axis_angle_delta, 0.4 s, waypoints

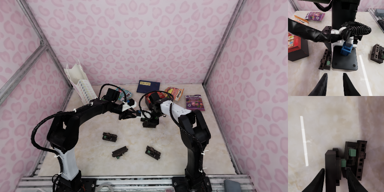R 354 -90 52, 7 37 -93, 100 -6 5, 43. L 364 3 128, -1 -84 -54, -100 0 2, 31. Camera -121 -61 880, 65 0 -76, -1 -100 -1

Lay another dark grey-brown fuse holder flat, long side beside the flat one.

right position: -0.6 -0.6 -1.2; rotation: -0.74 0.67 0.00 2.1; gripper: 4.2
left position: 0.0 0.0 0.1; rotation: 0.94 0.10 -0.34 0.4; gripper: 3.2
